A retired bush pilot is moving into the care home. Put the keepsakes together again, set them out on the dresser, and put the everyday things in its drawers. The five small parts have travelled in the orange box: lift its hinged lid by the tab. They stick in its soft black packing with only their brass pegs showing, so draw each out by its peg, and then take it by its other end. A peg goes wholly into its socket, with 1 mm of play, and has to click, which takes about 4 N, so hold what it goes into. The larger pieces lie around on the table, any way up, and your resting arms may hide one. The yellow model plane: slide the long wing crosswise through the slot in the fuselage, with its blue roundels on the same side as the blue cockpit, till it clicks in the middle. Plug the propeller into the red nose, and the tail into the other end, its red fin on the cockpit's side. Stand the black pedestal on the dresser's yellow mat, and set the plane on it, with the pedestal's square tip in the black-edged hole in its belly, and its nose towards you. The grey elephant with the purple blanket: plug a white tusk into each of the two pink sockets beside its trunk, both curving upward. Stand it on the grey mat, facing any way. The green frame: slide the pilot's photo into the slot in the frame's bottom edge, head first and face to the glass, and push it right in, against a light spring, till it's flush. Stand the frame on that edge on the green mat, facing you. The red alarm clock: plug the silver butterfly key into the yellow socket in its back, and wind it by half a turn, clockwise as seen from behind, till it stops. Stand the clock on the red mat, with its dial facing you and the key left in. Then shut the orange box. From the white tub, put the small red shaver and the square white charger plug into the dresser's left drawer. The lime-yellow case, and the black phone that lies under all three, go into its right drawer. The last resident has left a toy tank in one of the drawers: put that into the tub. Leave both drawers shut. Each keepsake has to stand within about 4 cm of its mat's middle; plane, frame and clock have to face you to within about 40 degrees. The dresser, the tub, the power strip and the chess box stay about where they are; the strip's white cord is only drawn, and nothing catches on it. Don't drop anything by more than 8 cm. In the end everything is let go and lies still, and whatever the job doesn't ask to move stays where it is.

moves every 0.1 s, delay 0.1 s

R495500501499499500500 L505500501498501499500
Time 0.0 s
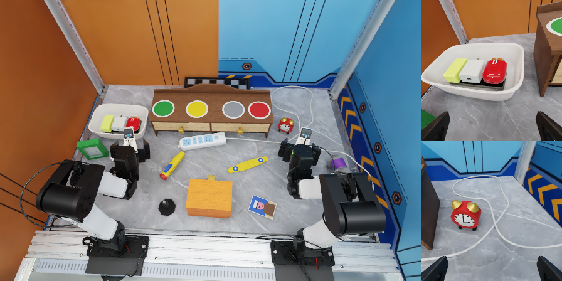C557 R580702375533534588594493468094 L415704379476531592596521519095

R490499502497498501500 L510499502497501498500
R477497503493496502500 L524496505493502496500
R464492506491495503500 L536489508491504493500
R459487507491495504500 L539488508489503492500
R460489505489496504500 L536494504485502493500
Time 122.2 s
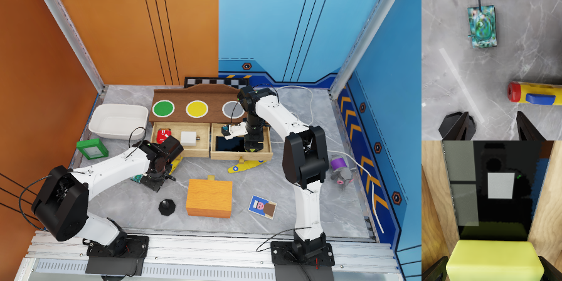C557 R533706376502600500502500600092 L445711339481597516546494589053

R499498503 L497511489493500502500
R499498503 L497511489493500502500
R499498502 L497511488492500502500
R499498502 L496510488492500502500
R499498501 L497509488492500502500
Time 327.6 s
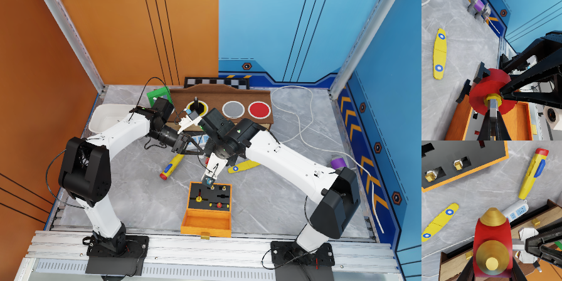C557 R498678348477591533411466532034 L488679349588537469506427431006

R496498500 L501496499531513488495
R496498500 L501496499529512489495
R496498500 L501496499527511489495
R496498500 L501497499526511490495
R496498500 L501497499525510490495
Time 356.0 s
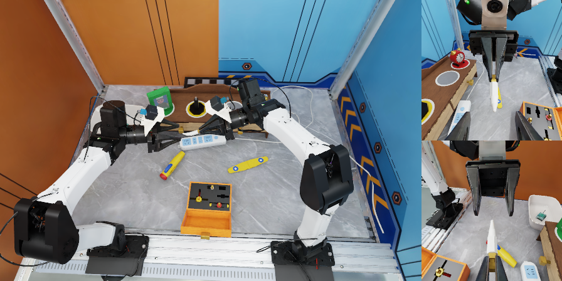C557 R486660360405527484483500599007 L471658357596521518519500402049

R500497505500499503494
R499496503
R499497501
R499497501
R499498501
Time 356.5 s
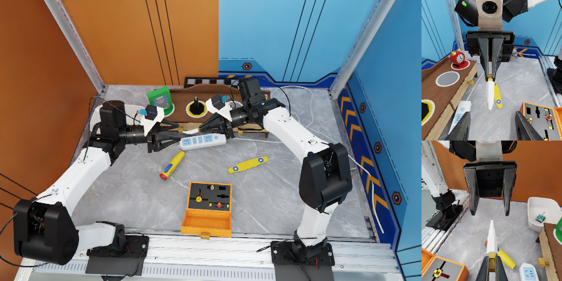C557 R486659361405525483483500599007 L471658357596521518519500402049

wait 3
L502501501
L504502502499499501500
L512504505497498501500
L517507507496497502500
L514506508497497501500
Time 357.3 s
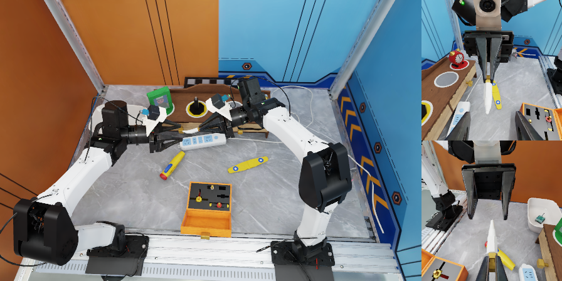C557 R486659361405524483483500598007 L473658356596521518519500402049

L512508511497497501500
L511509512497497501500
L512509511498498501500
L511507509
L507505509
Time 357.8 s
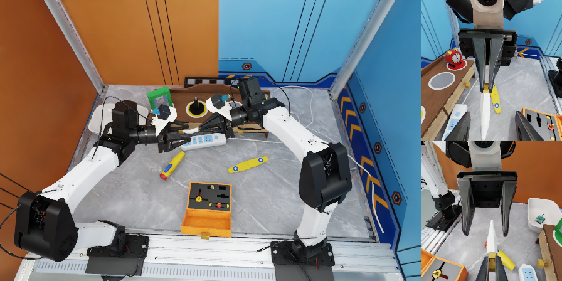C557 R486659361404524483482500598007 L479660357596523519520498402049

L506504508
L507505508
L508506508
L508506508
L505505508
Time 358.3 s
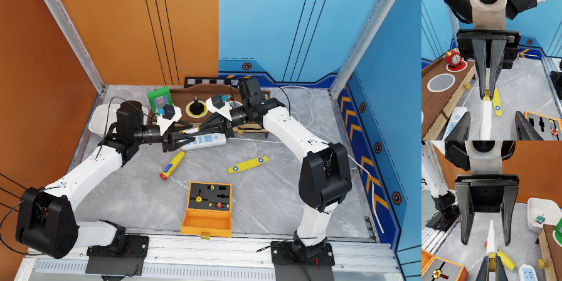C557 R486659361404524483482500598007 L482660358595523519520498402049

L503503507
L501502506
L501502505
L501502505
L501502505
L501503505
L501502505
L501502505
L501503505
L501503505
L501503505
L501503505
L501503505
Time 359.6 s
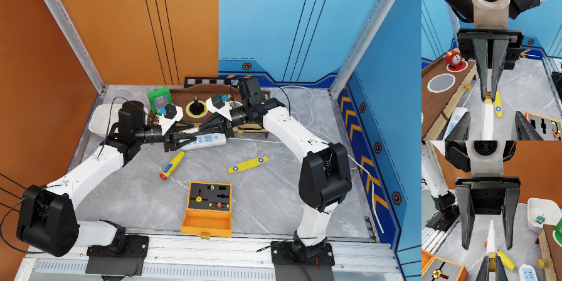C557 R486659361404524483482500598007 L483661359595523520521498402049

L501502504
L501499503
L500497501
L501497501
L501497501
L501497501
L500497501
L500497501
L500497501
L500497501
L500497501
L500498501
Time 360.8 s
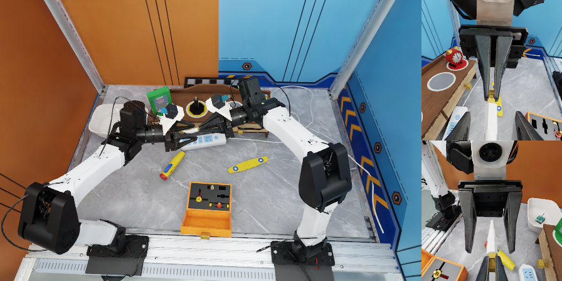C557 R486659361404524483482500598007 L483662359595524520521497402049

hold
hold
hold
L500500500500500500460
L500500500500500500460
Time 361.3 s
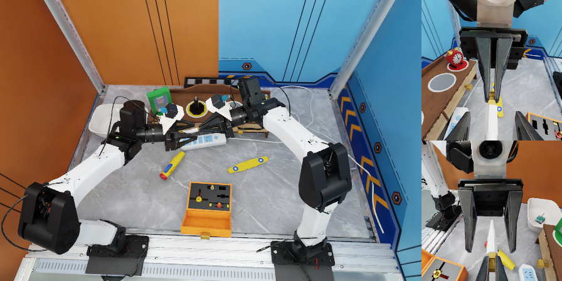C557 R486659361404524483482500598007 L483661360595524520521497402041

L500500500500500500469
L500501499499500500488
L500501499499500500489
L500501499499500500489
L500500499499500500489
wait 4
R500500500501500500522
R500500500501500500522
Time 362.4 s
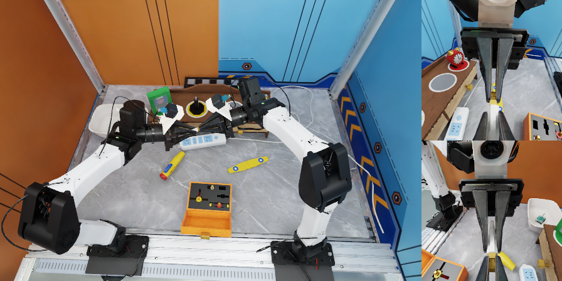C557 R486659361404524483482500598007 L483661360595524520522498402012

R500500500500500500517
hold
hold
hold
hold
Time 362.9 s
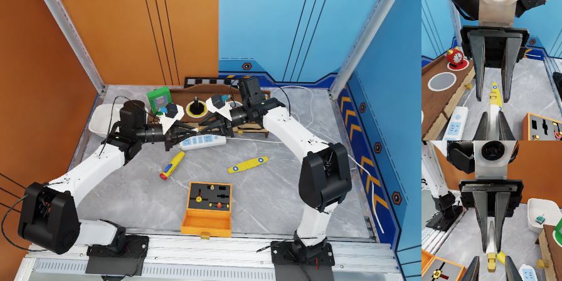C557 R486659361404524483482500598028 L483661360595524520522496402012

hold
R504500500
R507499501
R521498504499501498540
R533497507498503497540
R543502507495507493538
R546509504491510490517
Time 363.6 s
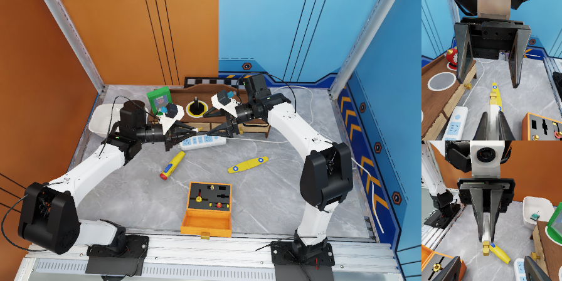C557 R492657364404526487486499599071 L483661360595524520522496402012

R545515499488513486509
R546515497487515484500
R534509492491511487500
R535510491491511486500
R537513491490513485500
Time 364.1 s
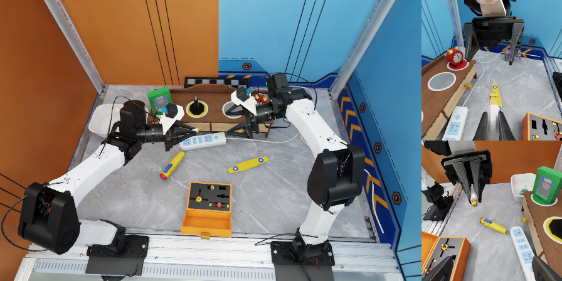C557 R508661368407537498503512599084 L483661360595524520522496402012

R532513491491511487500
R538513492490513487500
R539513491489513486500
R534512490490511488500
R537513490489513487500
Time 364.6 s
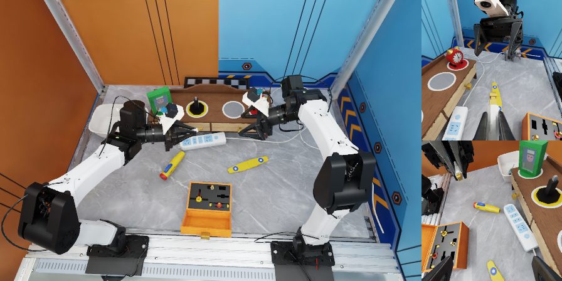C557 R519665368413548507518518597084 L483661360595524520522496402012

R539514489488513486500
R535512489489512487500
R538512489489513487500
R540512488489513486500
R536509488490512488500
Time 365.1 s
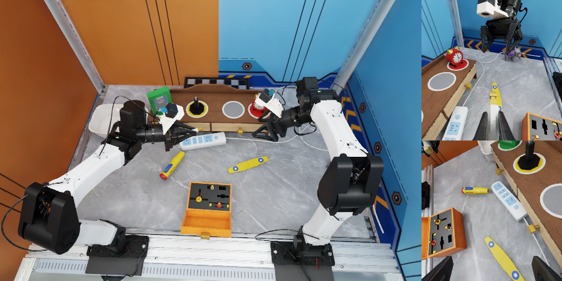C557 R534670369423562515538525589084 L483661360595524520522496402012

R539510487490513487500
R541511487489513486500
R536509487490512487500
R539509486490512487500
R541508486490513486500
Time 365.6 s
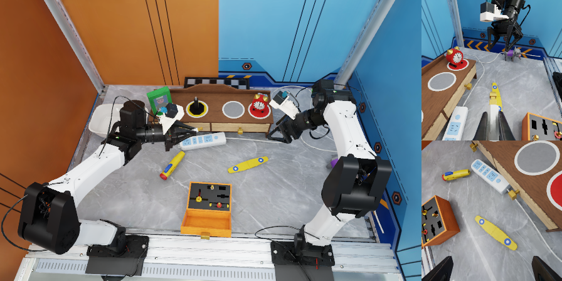C557 R547674369434573519554528579084 L483661360595524520522496402012

R538506487491512488500
R541506487490513487500
R542506487490513487500
R538506487491512488500
R540509486489512487500
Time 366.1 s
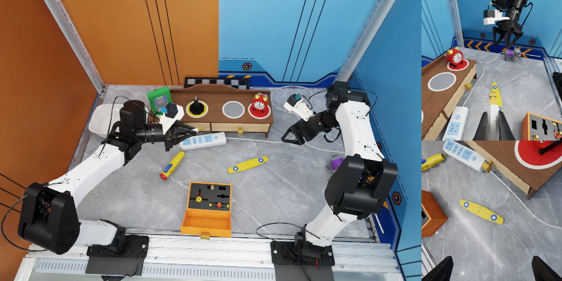C557 R564678367450584521571526565084 L483661360595524520522497402012

R542511485488513487500
R539511486489512488500
R542514485488513488500
R543515485487513488500
R540513485487512488500
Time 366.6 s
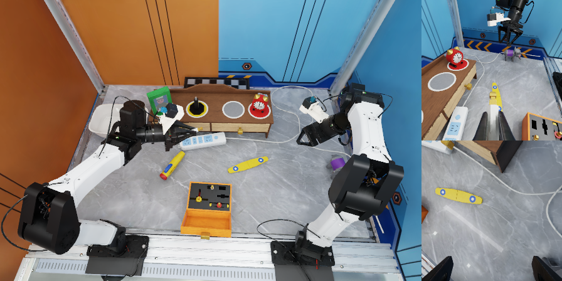C557 R579681365465591520584521550084 L483661360595524520522497402012

R542513485487512488500
R543513484487513488500
R541512484488512488500
R543512483488513488500
R544512483488513488500
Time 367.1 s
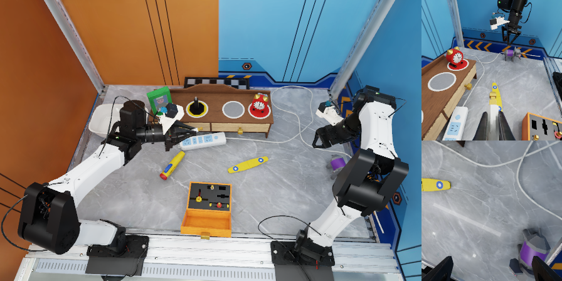C557 R595686362480597514593514534084 L483661360595524520522497402012

R543511484488513488500
R541513483488512489500
R535513483489510490500
R530512484490509491500
R525509487492507492500
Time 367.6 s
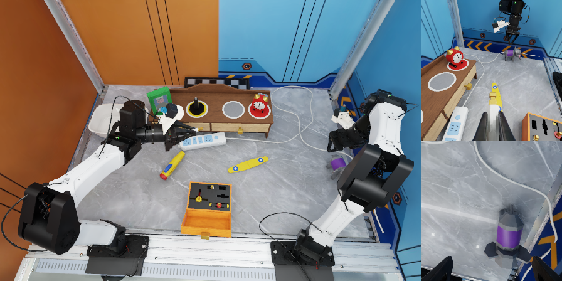C557 R609691359493600505598506518084 L483661360595524520522497402012

R518510490494505494500
R512511492496503496500
R508512492496502497500
R505515490496502498500
R503516489495501499500
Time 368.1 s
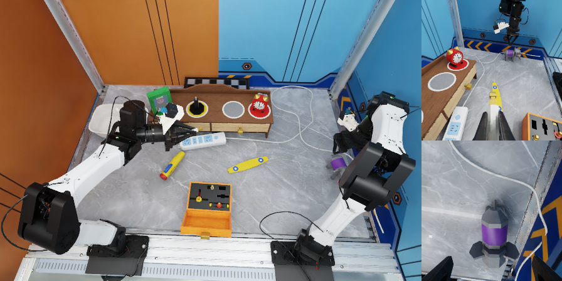C557 R615693358499600503599500513084 L483661360595524520522497402012

R503516489495501499500
R503512490495501499500
R502512489495501499500
R501512489495501500500
R500511488495501500500
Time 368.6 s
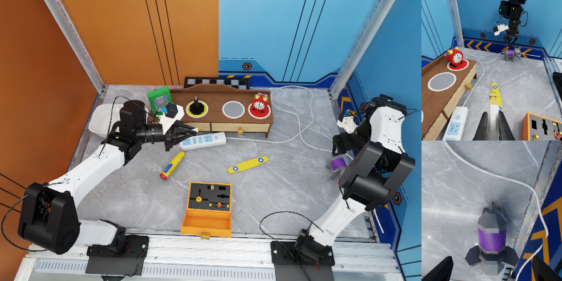C557 R615696358500600503599499512084 L483661360595524520522497402012

R500508489495501500500
R500507489495501500500
R500506488495501500500
R500506488495501500500
R500507488495500500500
R500506488495500500500
R500506488495500500500
R500506488495500500500
R500506488495500500500
R500506488495500500500
R500506488495500501500
R500506488495500501500
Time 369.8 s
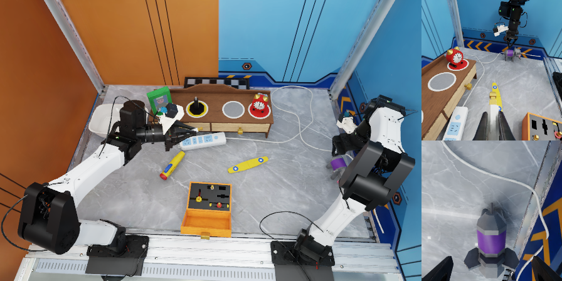C557 R616697358501600503599499512084 L483661360595524520522497402012

R499505489495500501500
R498505489495500500500
R498505490495500501500
R498505490495500501500
R498505491496500501500
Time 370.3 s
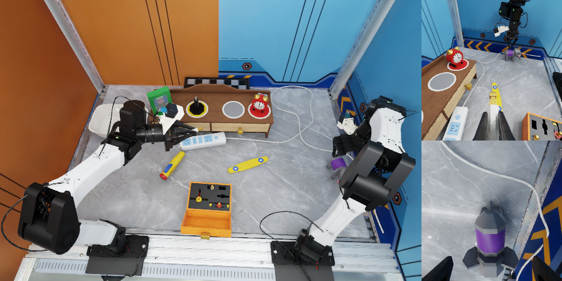C557 R616698358501600502599499511084 L483661360595524520522497402012

R498504491496500501500
R498504491496500501500
R498504491496500501500
R498504491496500501500
R498504491496500501500
R498504491496500501500
R498503493497500500500
R499501495
R499500497
R499499498
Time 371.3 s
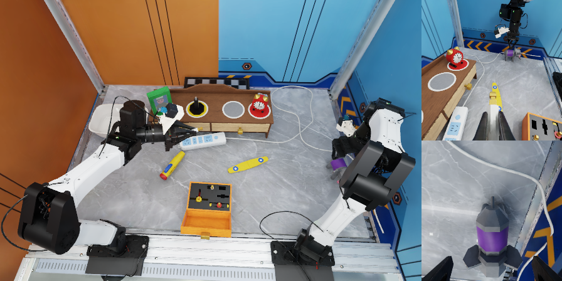C557 R616699356500600500599500511084 L483661360595524520522497402012

R499499498
R499502498
R500504498
R500513498
R502520500502500499500
R503524502503500498500
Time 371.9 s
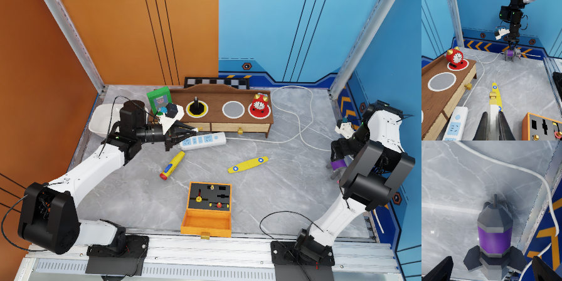C557 R615702354499600497599501511084 L483661360595524520522497402012

R504522505504500498500
R505516508505500497500
R505513509504500497500
R505511508503500498500
R504510506503500498500
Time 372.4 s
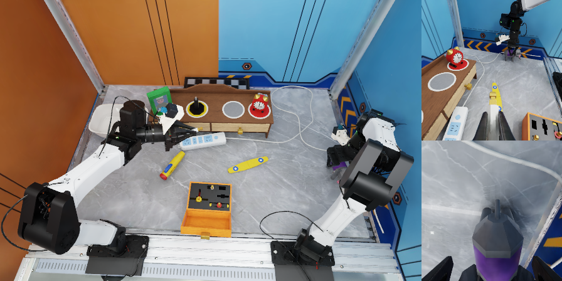C557 R615710353500600498599500511084 L483661360595524520522497402012

R503510505
R502510503
R503506505
R503506504
R503507504
